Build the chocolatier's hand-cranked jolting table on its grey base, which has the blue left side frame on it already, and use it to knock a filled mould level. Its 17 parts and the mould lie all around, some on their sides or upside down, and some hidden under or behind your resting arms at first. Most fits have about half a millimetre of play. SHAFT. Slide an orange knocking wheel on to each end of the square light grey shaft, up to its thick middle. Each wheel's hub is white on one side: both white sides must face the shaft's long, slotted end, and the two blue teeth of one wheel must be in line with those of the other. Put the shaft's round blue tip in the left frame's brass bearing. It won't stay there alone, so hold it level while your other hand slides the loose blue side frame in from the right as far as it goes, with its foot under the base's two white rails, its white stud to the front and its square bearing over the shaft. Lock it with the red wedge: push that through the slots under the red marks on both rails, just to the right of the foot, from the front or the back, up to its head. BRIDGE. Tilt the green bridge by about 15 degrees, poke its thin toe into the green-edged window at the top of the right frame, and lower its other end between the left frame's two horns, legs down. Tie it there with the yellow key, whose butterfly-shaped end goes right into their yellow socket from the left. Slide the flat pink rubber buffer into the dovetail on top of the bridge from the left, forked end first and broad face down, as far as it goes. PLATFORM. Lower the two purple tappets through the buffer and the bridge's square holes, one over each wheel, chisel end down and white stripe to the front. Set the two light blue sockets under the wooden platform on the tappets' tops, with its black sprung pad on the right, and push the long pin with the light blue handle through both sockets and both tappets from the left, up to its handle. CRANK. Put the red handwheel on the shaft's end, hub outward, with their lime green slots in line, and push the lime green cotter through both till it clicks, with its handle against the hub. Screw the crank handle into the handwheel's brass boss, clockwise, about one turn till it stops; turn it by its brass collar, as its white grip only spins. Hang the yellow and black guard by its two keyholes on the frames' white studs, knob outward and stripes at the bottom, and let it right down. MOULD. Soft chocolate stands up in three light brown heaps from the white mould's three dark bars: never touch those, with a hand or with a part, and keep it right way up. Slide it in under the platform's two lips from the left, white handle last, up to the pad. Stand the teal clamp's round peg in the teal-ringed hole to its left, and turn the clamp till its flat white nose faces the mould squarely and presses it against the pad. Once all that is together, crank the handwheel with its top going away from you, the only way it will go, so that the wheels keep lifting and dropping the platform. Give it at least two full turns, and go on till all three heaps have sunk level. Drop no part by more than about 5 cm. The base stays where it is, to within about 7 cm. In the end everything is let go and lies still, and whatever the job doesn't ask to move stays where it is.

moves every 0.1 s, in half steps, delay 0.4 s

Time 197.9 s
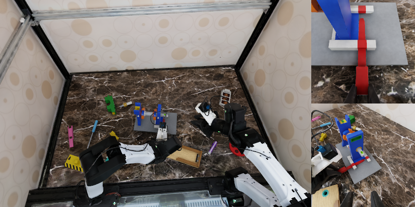C557 R542685346431552551560501580023 L508728341508572569599499490016

L503500518
L503500518
L503500518
L503500518
L503502514
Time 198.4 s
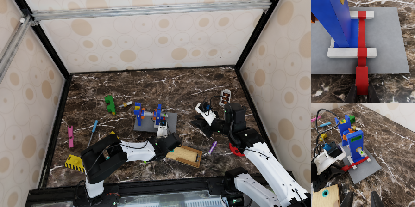C557 R542685346431552551560501580023 L508728344508572569599499490016

L503500514
L501500510
L502500506
hold
hold
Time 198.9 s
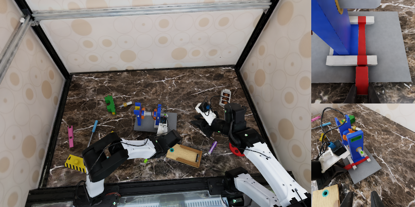C557 R542685346431552551560501580023 L509728347508572569599499490016

hold
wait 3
L502500504502500500514
L502500504502500500511
L500494498502500500509
L503484490
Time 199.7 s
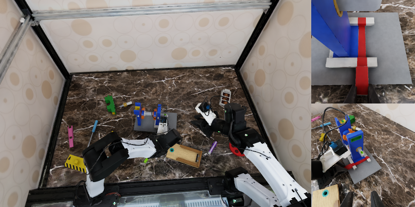C557 R542685346431552551560501580023 L509728347508572569599499490016

L502462470
L499442450
L497444456
L496452470
L487476485504494500500
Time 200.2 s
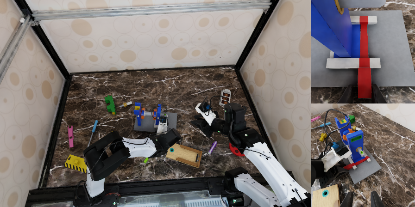C557 R542685346431552551560501580023 L508729348506573569599501490026

L483488491502494502500
L487486491504494502500
L488484493504496500500
L492484493504496498500
L494486496
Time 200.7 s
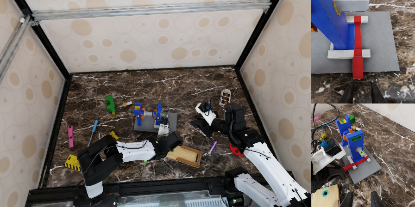C557 R542685346431552551560501580023 L509724343509573568599499488026

L496492496
L496502496
L498504498
hold
hold
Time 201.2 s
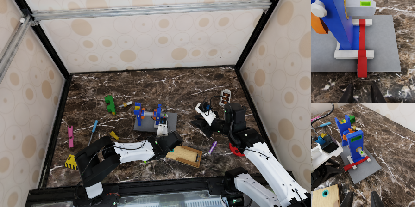C557 R542685346431552551560501580023 L508721342508571570600498490026

hold
L501488512507498492500
L498474524513494483500
L489460541526490472500
L484444559537486462500
L467454564541488465500
L460466561542492473500
L451480547541498483504
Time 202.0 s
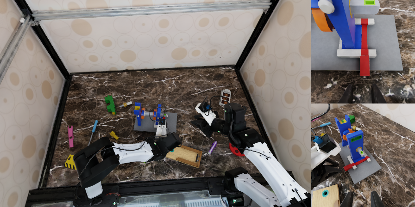C557 R542685346431552551560501580023 L506721342509569572600496491026

L445484536541502489500
L434476525545502493506
L426466521548502497500
L437460518546502499500
L451456519544504499500
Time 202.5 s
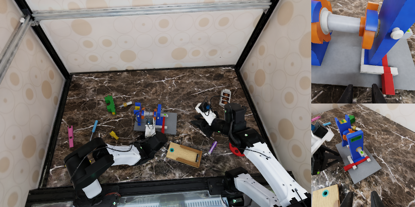C557 R542685346431552551560501580023 L493722348510554583599488496029

L473466520538506501500
L481482517532506506500
L490490523526506508500
L494492532524506506500
L501490540520504501500
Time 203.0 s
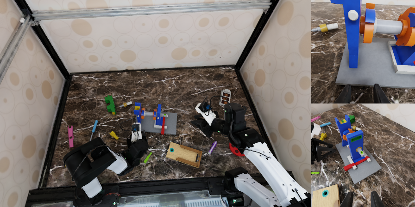C557 R542685346431552551560501580023 L478723348509537592600494493032

L509488541516506499500
L520482533512508495500
L520480523511508493500
L515490513506508494500
L511496511504508496500
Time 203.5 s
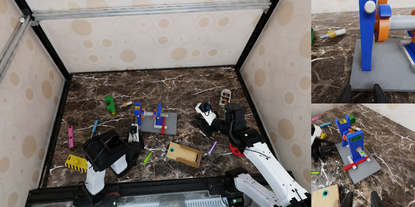C557 R542685346431552551560501580023 L474726352506530595600502493032

L511496509504506498500
L509498509502506498500
L510498507502506498500
L508496507
L504498502
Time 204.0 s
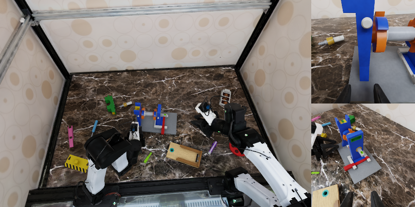C557 R542685346431552551560501580023 L475724354508527596600501492032

hold
hold
hold
hold
L501506514
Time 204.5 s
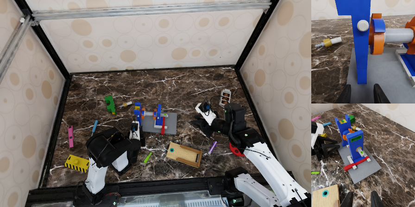C557 R542685346431552551560501580023 L476723355510526596599500489032

L502510528
L502512530
L504510526
L505508520
L507506521
L505506514
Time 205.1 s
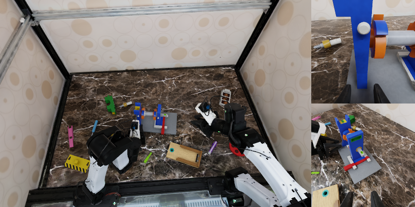C557 R542685346431552551560501580023 L476724359509525596600500491032

L503508512
L503510512
L501510512
L501510510
L502508506
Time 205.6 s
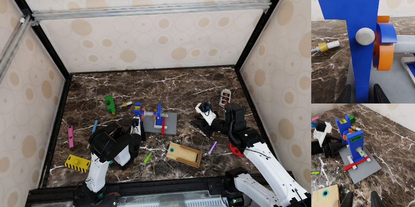C557 R542685346431552551560501580023 L477725362510525596599499490032

L502510504
L500508502
L500508500
L500508498
L500508498
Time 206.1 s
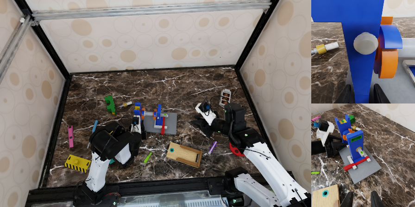C557 R542685346431552551560501580023 L477725364510524596599499490032

L500508498
L500508498498500502467
L500506498498500502467
L500504500498500502485
L500504500498500500485
L500504500498500500485
L500504500
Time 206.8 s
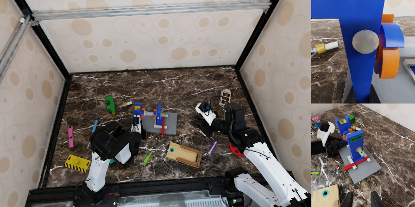C557 R542685346431552551560501580023 L477726365510525596599500490016

L500504500
L500504500
L500504500
L500504500
L500504500
L500504500
L500504500
L500504494498496500490
L501504488498490500490
L501504484498486500490
L499506480498482500490
L498506476498480500490
L498506476498480500490
L496506474496478500490
L496506474496478500490
L494506472496478500490
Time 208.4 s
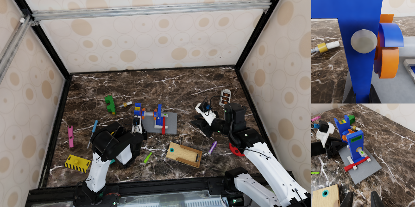C557 R542685346431552551560501580023 L478726363505525597600500494016

L494506474496478500490
L492506477496482500490
L489506483496486500490
L489506487496490500490
L487506487496490500490
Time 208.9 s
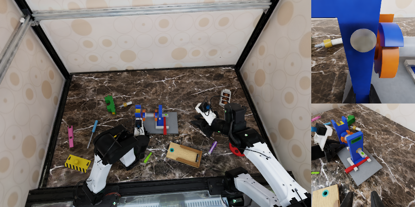C557 R542685346431552551560501580023 L479726360497524597600500503016

L487506487496490500490
L487506487496490500490
L487506489498492500490
L486506493498492500490
L486506495498494500490
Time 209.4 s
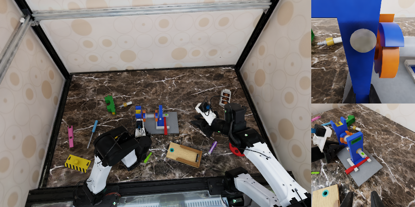C557 R542685346431552551560501580023 L479726359494525597600500506016

L486506495
L486504495
L486506495
L492504497500498500490
L498502500
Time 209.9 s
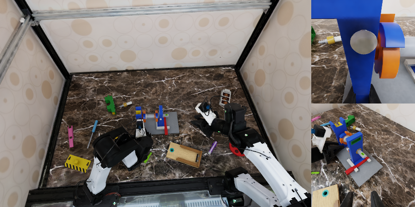C557 R542685346431552551560501580023 L479726358493526596600500507016

L500500502500500500490
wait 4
L500500502500500500518
L500500502500500500518
L500498494500500502516
L511488489504506500500
L512486475502506500500
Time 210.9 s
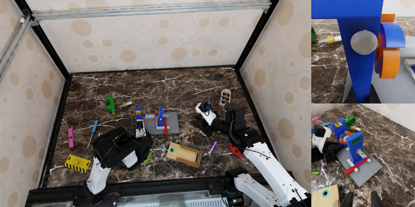C557 R542685346431552551560501580023 L479726358493526596600499508017

L514482467502508500500
L514480467502508500500
L513478483504506498500
L513478489506504498500
L513478491506504496500
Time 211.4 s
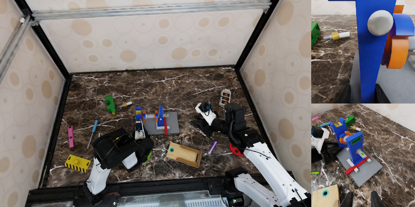C557 R542685346431552551560501580023 L478727354490528596600501510033

L515476487506504496500
L515474487504504496500
L515474487504504496500
L513476487504506496500
L511482493504506498500
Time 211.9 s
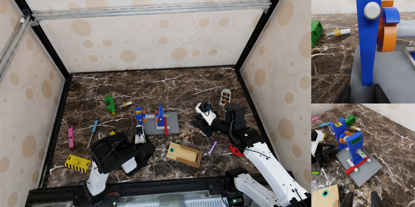C557 R542685346431552551560501580023 L478726350490528596600502509033

L510484499504504498500
L514482503504504496500
L516482503504506496500
L518482505504506496500
L518480505504506496500
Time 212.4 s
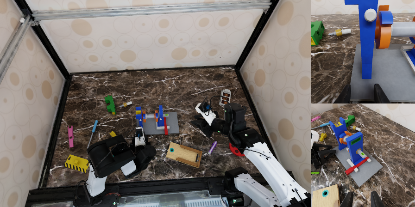C557 R542685346431552551560501580023 L478725347490528596599502510033

L516482505504506496500
L516484505504506496500
L514490503502506496500
L510496503
L508498501
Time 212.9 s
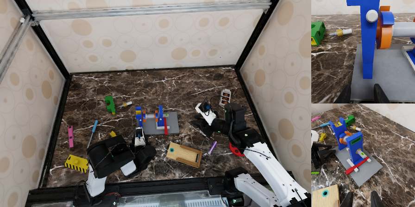C557 R542685346431552551560501580023 L479724347490527596600502510033

L504500500
hold
hold
hold
hold
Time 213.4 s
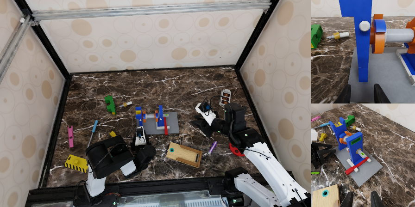C557 R542685346431552551560501580023 L480723348493526596600500507033

hold
L496498500500496500500
L492494499500494498500
L486488499500490498500
L478486496498486498500
L466478494498478496500
L457472491498472496500
L441462488498466496500
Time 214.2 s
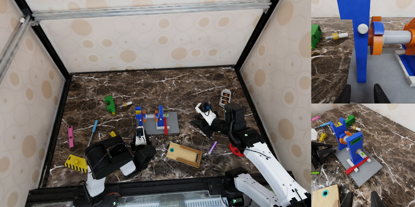C557 R542685346431552551560501580023 L480721348493526596600498507033

L429458483496464498500
L420474494482468503500
L417492508466474506500
L412524520439486506507
L417548518418498500507
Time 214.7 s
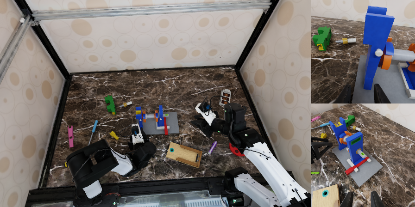C557 R542685346431552551560501580023 L475712347484526595597489519033

L420560520412506494509
L426564521413510488506
L430568549434512495506
L434568580456514503500
L446570586471514510500
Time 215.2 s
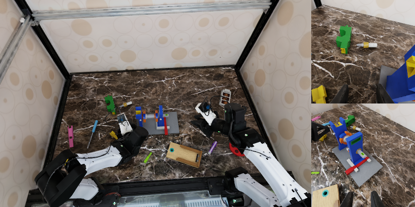C557 R542685346431552551560501580023 L459708354474550583593489536042

L454560587485514509500
L475534570498512506500
L490520557504510502500
L501510538504508502500
L502506526
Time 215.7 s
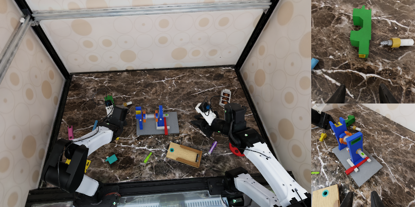C557 R542685346431552551560501580023 L442720367474572564593500538047

L499504518
L497504514
L495506512
L495506508
L496504504
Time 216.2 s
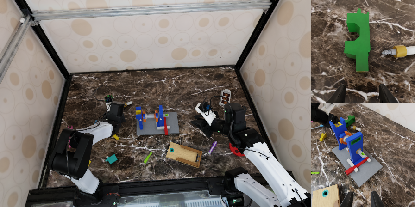C557 R542685346431552551560501580023 L442721373476571567594500533047

hold
hold
hold
hold
hold
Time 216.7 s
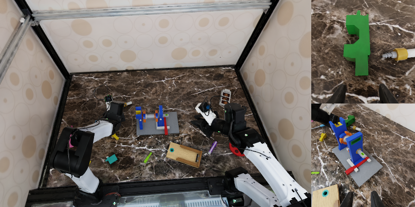C557 R542685346431552551560501580023 L441722374476571567594501533047

L495516514
L490530527
L488538533
L490534533
L496518528
L498508526
L501504518
L499504514
L501502508
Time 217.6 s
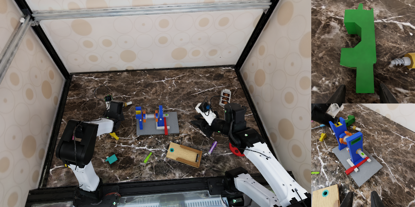C557 R542685346431552551560501580023 L438729379475572565594502534047

L502500504
hold
hold
hold
hold
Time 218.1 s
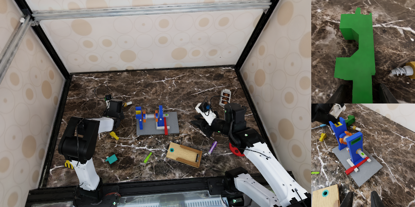C557 R542685346431552551560501580023 L438730382476571566594501534047

L500502500500500500460
L500502500500500500460
L500502498500500500472
L500502498500500500481
L500502498500500500481
L500502498500500500481
L500494498
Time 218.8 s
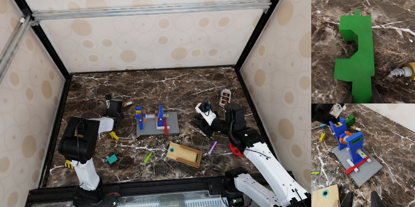C557 R542685346431552551560501580023 L438730382476571567594500534020

L500486498
L500470498
L500454498
L500440496
L500426498
L500434504
L500448506
L500466502
L498472500
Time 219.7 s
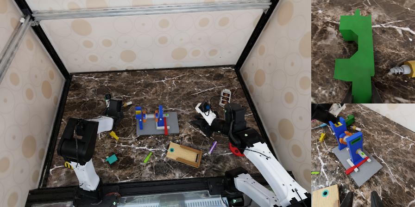C557 R542685346431552551560501580023 L438726381476572565594501533020

L500470502
L500470506
L499474508
L500486506
L500496502
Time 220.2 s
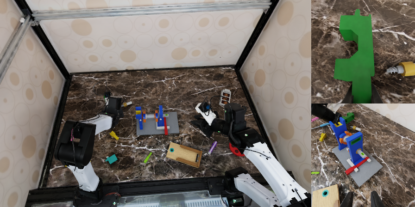C557 R542685346431552551560501580023 L438724381476573564594502533020

hold
hold
R484496501510490495500 L516478503498506496490
R468494502521478489500 L532454506497514492490
R442490504539458481500 L560410506497528484490
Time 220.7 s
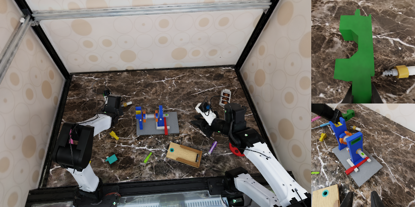C557 R542685346431552551560501580023 L439720382476571567594500533020

R422484503556444476500 L580378502496538478490
R410476502570436475511 L586366478494552476490
R404464501578432477511 L585372454490562475490
R400460497583432482518 L570390421491578481490
R398462493585430484513 L561400404497592486490
R397466483587430488519 L560424382501598486490
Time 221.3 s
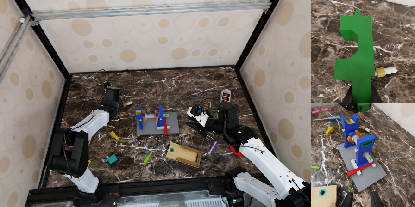C557 R532688345426552541537481591028 L446700385492570571598491520020

R395468477587430490513 L573438369505602484490
R398470469585434494507 L598482355494594477490
R402472467580438498500 L609524343480584473490
R416476474566452501500 L605564345462568473490
R425480483552464504500 L599576351452556473490
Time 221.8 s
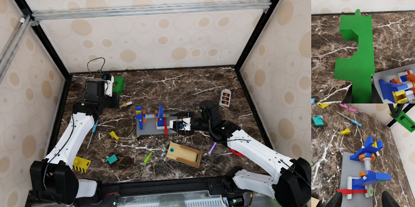C557 R510687342415546526489437577058 L456674367535565568593483468020

R442484494534478504500 L584568364452544475490
R454486503522488506500 L569556371454536475490
R472484506516496505500 L554542391461528479490
R481482507512498505500 L543532407465522480490
R488482503508498505500 L530522438473516484490
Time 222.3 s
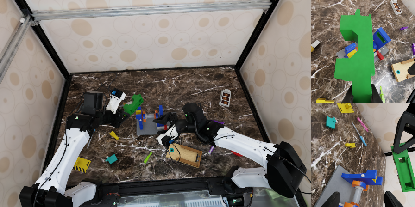C557 R497687337411542516471418550059 L470681344560568541576467444020

R490484503506498502500 L523516458479510486490
R490486501 L518510471483508489490
R490488501 L518510475485506489490
R492492501 L516510477485506489490
R496498500 L516510479487506491490
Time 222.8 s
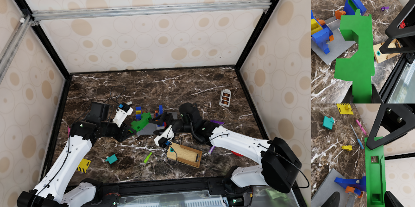C557 R494686337410540516471416545059 L476686331568569525568455442020

L513508483489506491490
L511506489492504493490
L507506492494502496490
L502504498
hold
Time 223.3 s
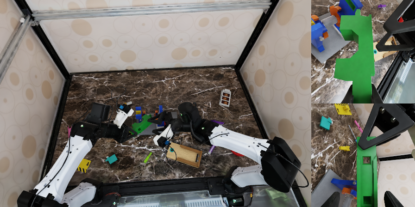C557 R493685338409539516472414543059 L477687329570568521565451442020

hold
hold
hold
hold
R488508499
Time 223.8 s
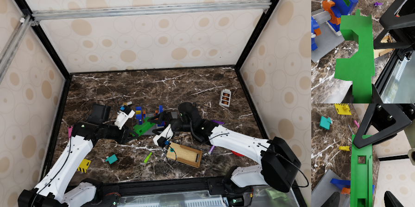C557 R493684338409538517472414543059 L478687328572567518563447443020

R478512500498498500500
R478512502
R479508507
R481500507
R477496506
R481498507
R483498507
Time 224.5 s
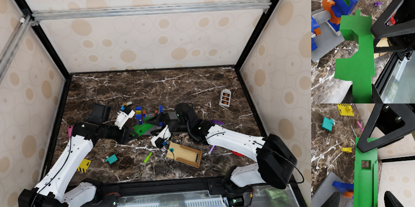C557 R490688337410541515469416544059 L478687328572567518563447443020

R483500507
R485498507
R485498507
R487496507
R492496505
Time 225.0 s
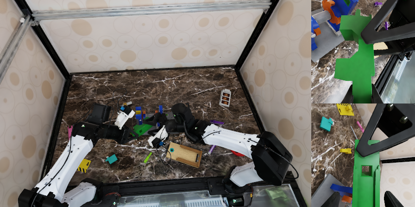C557 R487688338410540515469415543059 L478687328572567518563447443020

R494496504
R496496504
R496496504
R498496504
R498496502
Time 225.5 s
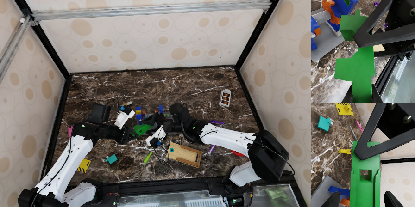C557 R486689338410540515469415543059 L478687328572567518563448443020

R498498502498502502460
R500498500498502502460
R500500500498500500460
R500502500498500500469
R500502500498500500469
